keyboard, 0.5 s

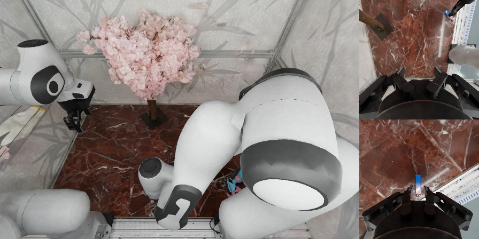R -90 815 226, 0 100 0, 81 0 -59, 33. L -389 544 449, -2 100 1, 2 1 -100, 85. Camera 872, -1 76 65, 100 1 0

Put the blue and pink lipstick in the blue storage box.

R> f11 w1
